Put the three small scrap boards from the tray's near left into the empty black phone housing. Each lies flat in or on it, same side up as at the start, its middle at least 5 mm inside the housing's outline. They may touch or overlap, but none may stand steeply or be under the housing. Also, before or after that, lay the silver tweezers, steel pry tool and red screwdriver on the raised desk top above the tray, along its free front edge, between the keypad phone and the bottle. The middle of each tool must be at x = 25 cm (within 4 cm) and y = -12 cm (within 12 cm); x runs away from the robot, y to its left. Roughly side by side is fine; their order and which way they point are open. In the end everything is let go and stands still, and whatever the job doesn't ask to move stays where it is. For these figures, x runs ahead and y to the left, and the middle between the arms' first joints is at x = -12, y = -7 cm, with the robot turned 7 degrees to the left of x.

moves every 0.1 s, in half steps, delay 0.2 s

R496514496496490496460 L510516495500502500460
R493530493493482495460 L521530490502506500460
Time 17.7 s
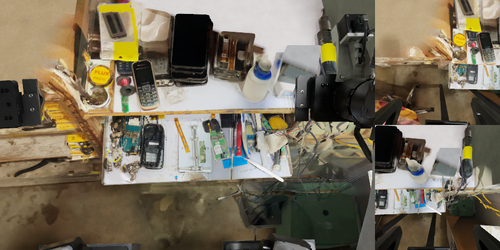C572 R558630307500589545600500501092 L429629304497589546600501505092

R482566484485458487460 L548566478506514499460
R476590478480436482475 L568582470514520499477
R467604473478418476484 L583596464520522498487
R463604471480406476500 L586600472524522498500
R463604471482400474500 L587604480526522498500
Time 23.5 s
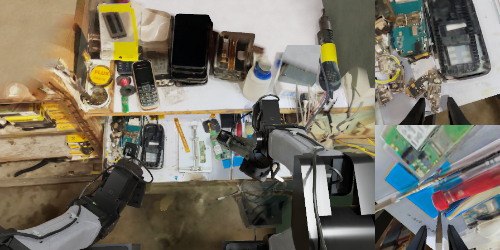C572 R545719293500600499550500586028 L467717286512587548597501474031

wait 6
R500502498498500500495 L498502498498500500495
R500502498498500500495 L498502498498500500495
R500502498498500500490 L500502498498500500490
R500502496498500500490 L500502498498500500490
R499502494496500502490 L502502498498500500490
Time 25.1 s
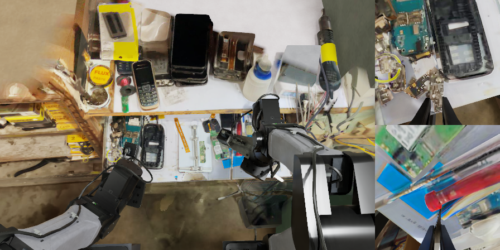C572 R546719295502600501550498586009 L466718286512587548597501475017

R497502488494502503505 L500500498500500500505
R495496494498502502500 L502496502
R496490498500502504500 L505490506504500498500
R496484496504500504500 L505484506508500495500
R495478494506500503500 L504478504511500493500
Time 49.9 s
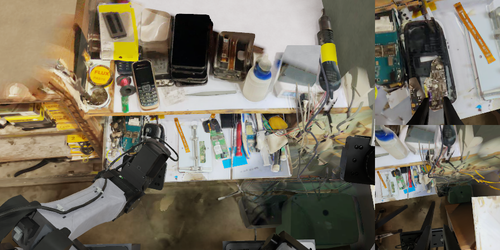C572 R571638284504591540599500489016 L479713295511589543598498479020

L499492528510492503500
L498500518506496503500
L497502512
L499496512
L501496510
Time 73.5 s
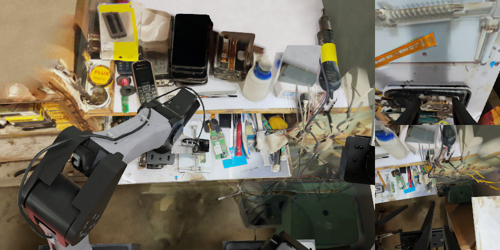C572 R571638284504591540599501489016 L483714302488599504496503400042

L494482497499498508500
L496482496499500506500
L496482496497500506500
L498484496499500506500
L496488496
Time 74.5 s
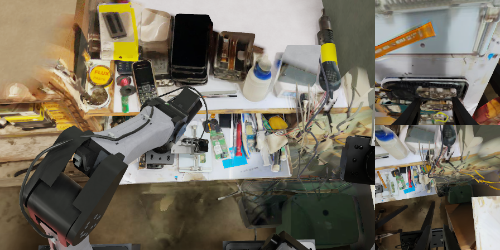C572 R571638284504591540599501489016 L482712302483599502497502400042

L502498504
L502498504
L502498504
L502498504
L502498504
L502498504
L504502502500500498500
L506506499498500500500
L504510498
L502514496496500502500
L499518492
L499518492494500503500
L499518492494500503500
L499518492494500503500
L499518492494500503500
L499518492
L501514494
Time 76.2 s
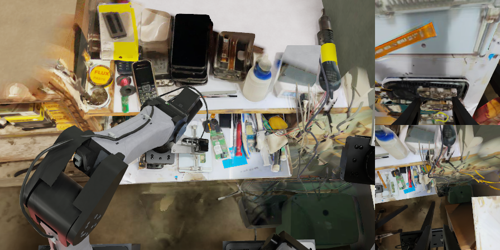C572 R571638284504591540599501489016 L482712302483599502497502400042

L502506498
hold
hold
hold
hold
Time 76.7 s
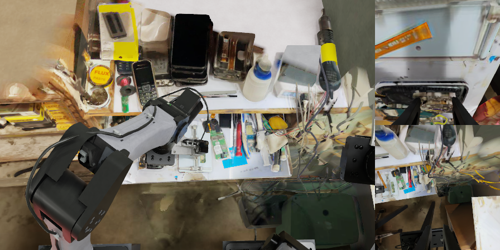C572 R571638284504591540599501489016 L482714301482598501497500400042

L500502500500500500514
L500502500500500500508
hold
hold
hold
hold
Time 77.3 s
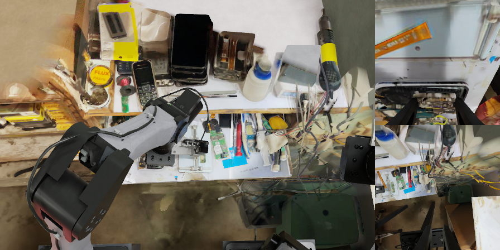C572 R571638284504591540599501489016 L481714301482598500497500400050

hold
L502490500
L502482500
L507458491503494492500
L510436483505488486500
L529426467507472467500
L546426454509458449500
L559444442508446433500
L573458447511438423500
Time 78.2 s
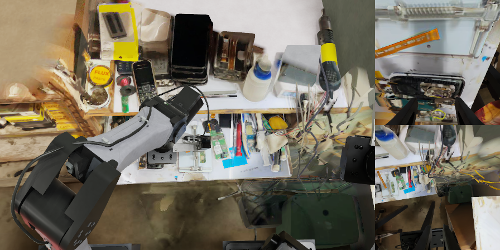C572 R571638284504591540599501489016 L484707300489599504505505400050

L591466468519428422500
L605466488525420425500
L616468513532410437500
L615470532535400447500
L609470546538390454500
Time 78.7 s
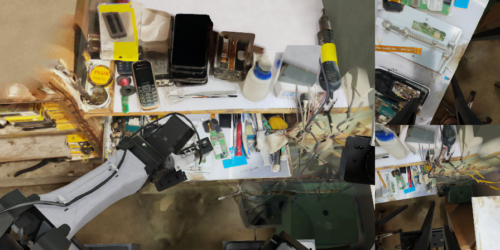C572 R571638284504591540599501489016 L494703288520597515544505410050

L597476553538382458500
L588482558537380462500
L592472566541380460500
L603466575541398460500
L605472575537416464500
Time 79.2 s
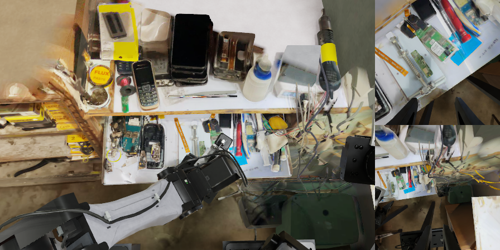C572 R571638284504591540599501489016 L515704289518589543586507449050

L589494570526442478500
L572512560517462488500
L538530543512478495500
L515540527510486499500
L498530518510490499500
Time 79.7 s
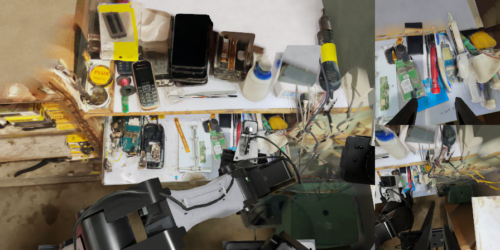C572 R571638284504591540599501489016 L537706299511579560599496486050

L504514518512494495500
L508494519511496493500
L506490518511496493500
L501492516512496495500
L501492516510496497500
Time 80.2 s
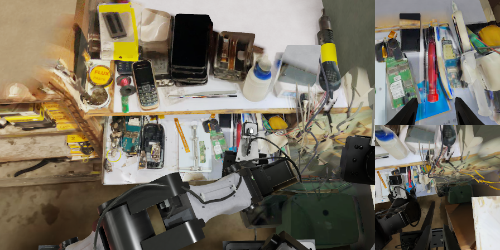C572 R571638284504591540599501489016 L537712300508580560599498489050

L499492516510496497500
L499492514510496497500
L499494514508496497500
L497498510506498499500
L496500504
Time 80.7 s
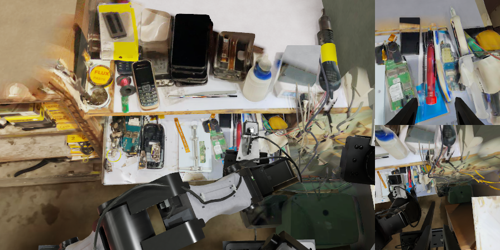C572 R571638284504591540599501489016 L538711301509578562599497490050

L494504503
L494504499
L494506499
L498504498
hold
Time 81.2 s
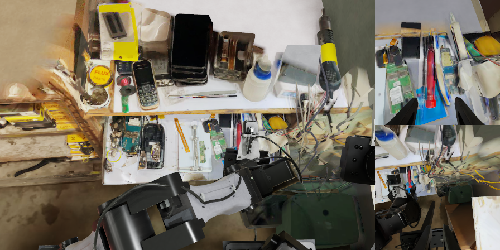C572 R571638284504591540599501489016 L538710302509576564599496491050

hold
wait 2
L500500500500500500495
L500500500500500500495
L500500500500500500490
L500500498500500500490
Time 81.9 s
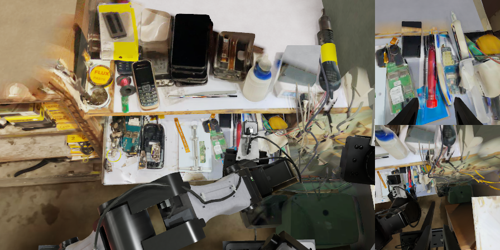C572 R571638284504591540599501489016 L538711302509576564599497491047

L500500500500500500490
L500500500500500500490
L500500500500500500490
L500500500500500500493
hold
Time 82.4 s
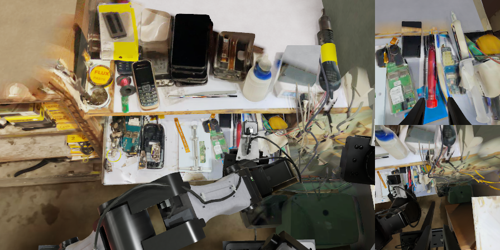C572 R571638284504591540599501489016 L538711302509576564599497491029

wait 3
L496510498498500502500
L494520497498500504500
L490528497497500506500
L489532495497500508500
L492524497497500506500
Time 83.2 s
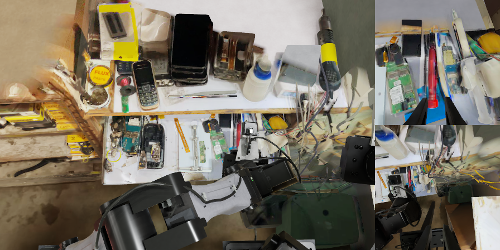C572 R571638284504591540599501489016 L537713302507577563600499491024

L493520495
L496510498
hold
hold
hold
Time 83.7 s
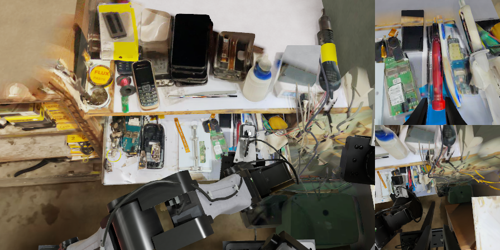C572 R571638284504591540599501489016 L536716301505578563600501491024

L500502498498500500495
L500502498498500500495
L500502498498500500490
L500502498498500500490
L500502498498500500491
L500502498498500500495
L500502498498500500495
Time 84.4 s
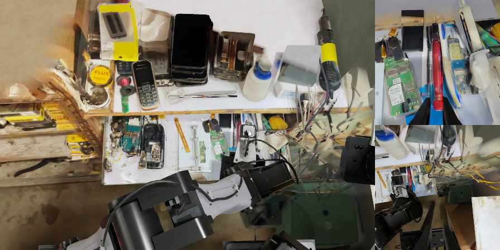C572 R571638284504591540599501489016 L536716301505578563600501491017

L504492500500500498495
L508480501501500494505
L506474499501500494500
L506468499501500494500
L499446494501502494500
L495424488501504494500
L477410464501520494500
L465404445502536496500
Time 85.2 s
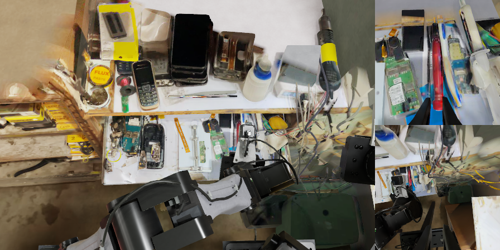C572 R571638284504591540599501489016 L534715301504578562600502491017

L448424414502560498500
L452444398501580494500
L456448410501594492500
L468440431503602486500
L483420465504608482500
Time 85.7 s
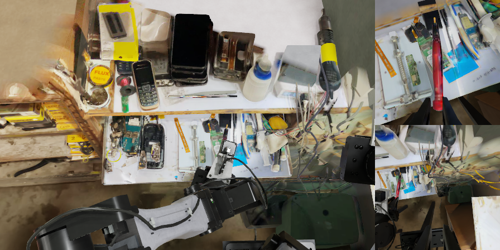C572 R571638284504591540599501489016 L515708284518582554591507460017

L481410492506612479500
L480404506506616481500
L474406498507620485500
L478398502503614490500
L489378511501606490500
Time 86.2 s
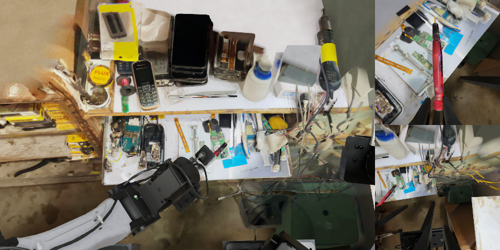C572 R571638284504591540599501489016 L504697285545581537562502422017

L503354538505592486500
L502358546503582488500
L501396554499564490500
L502424562497550490500
L507458576499536490500
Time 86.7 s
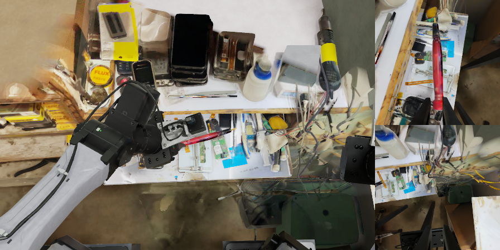C572 R571638284504591540599501489016 L498674302558580514517504402017

L512474589503526488500
L515488579505520488500
L516496565507514485500
L515496533507512485500
L515494515507510485500
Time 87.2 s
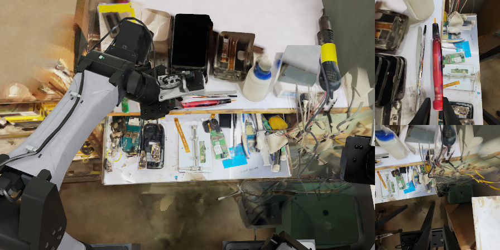C572 R571638284504591540599501489016 L498675322558581506505504400017

L517480508507508485500
L517476507507508485500
L516476505505506486500
L516476505505506486500
L516474505505506486500
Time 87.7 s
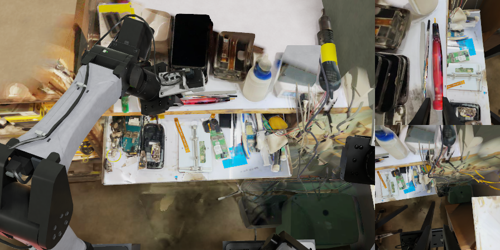C572 R571638284504591540599501489016 L498677323558581505504504400017

L516476503505506486500
L512476503505504488500
L508480503503502490500
L506484503503502494500
L502488504
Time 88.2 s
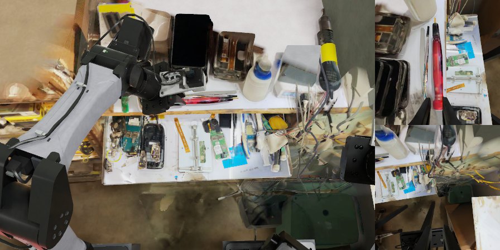C572 R571638284504591540599501489016 L499676323562578505502505400017

L502490502
L500492502
L500504502498500502500
L500518502494500503500
L500528502492500503500
L498542498488500505500
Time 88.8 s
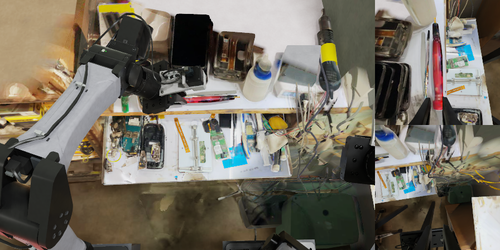C572 R571638284504591540599501489016 L500675323564577505501505400017

L498542496488498505500
L498534496490500505500
L498526496492498505500
L498524496492498505500
L498522496492498505500
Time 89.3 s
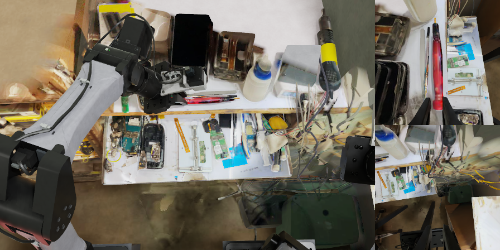C572 R571638284504591540599501489016 L500678323563578503501503400017

L498520496492498503500
L498520496494500503500
L498520496494500503500
L498516496494498503500
L498512496
L498506496
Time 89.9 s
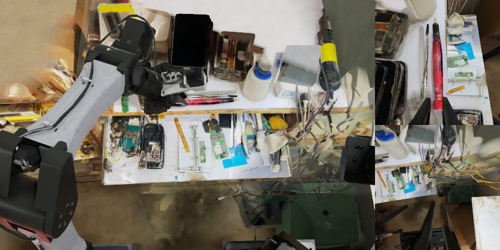C572 R571638284504591540599501489016 L500680323563578501501501400017

L498506496
L498506496
L498504496
L498506496
L498504496
L498504496
L498504498
L498504498
hold
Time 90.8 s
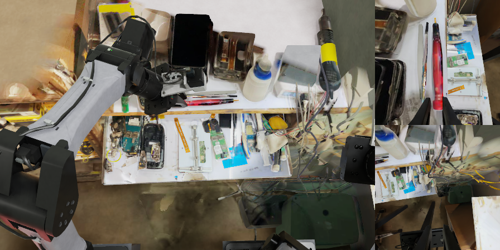C572 R571638284504591540599501489016 L500681323562578501501500400017

hold
hold
hold
L498500500500500502514
L498500500500500502508
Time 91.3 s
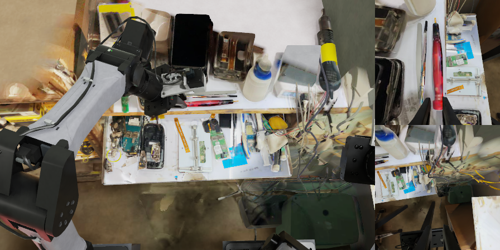C572 R571638284504591540599501489016 L500681323562578500502499400017

hold
hold
hold
hold
hold
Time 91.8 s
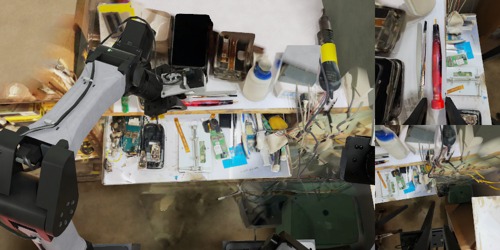C572 R571638284504591540599501489016 L500681323562578500502499400025

L500488500504502500500
L500478500506502497500
L500450498514502495500
L498422496522500494500
L486398479523500492500
L475382464523502492500
L461396443516502495500
